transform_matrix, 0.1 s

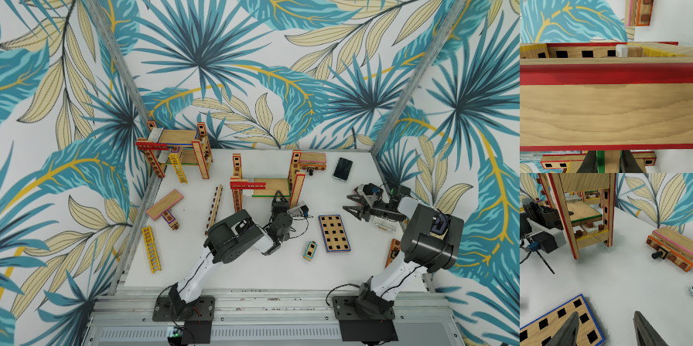R 354 -310 118, 47 81 -35, 87 -50 1, 53. L 398 -30 108, 100 1 -1, -1 1 -100, 16. Camera -114 65 896, 62 -2 -78, -1 -100 2
right matrix: 0.170 0.865 0.472 0.354 0.305 -0.502 0.810 -0.310 0.937 0.006 -0.349 0.118; gripper: 0.053
left matrix: 0.009 -0.013 1.000 0.398 -1.000 0.014 0.009 -0.030 -0.014 -1.000 -0.013 0.108; gripper: 0.016

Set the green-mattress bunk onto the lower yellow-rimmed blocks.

right matrix: 0.171 0.865 0.472 0.354 0.305 -0.502 0.809 -0.311 0.937 0.006 -0.350 0.118
left matrix: 0.003 -0.020 1.000 0.398 -1.000 0.028 0.004 -0.030 -0.028 -0.999 -0.019 0.106; gripper: 0.000
